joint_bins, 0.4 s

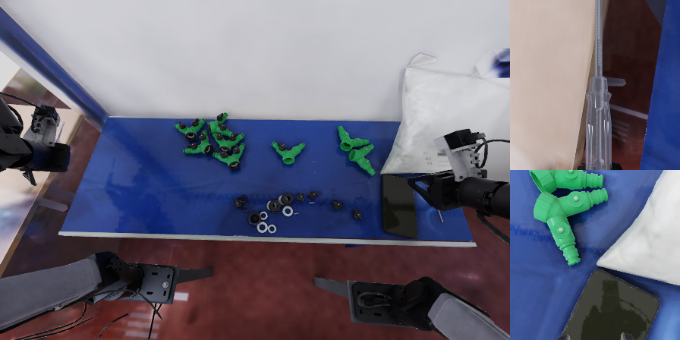R joints -29 65 40 -40 -28 -38, 261 -355 100, 55 24 -80, 29 -95 -8, 32. L joints 34 79 49 -22 -15 34, 268 552 110, 33 55 -76, 18 -83 -52, 14. Camera 58 -4 548, 42 6 -90, 7 -100 -4

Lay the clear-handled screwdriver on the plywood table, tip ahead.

114 155 143 126 150 130 88 156 159 131 172 145 161 22
